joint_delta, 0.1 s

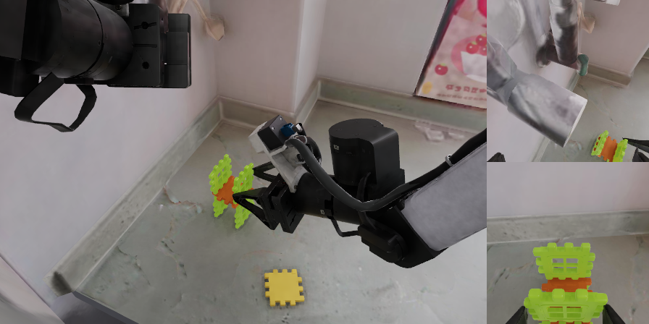R joints 34 97 26 48 -24 -10, 290 52 94, 47 82 -34, 87 -50 0, 54. L joints -24 53 65 -48 -19 -12, 274 170 314, 84 -1 -55, -2 -100 -1, 92. Camera -67 40 494, 71 4 -70, 4 -100 -2

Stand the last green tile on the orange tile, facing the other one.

R499504497511498504516
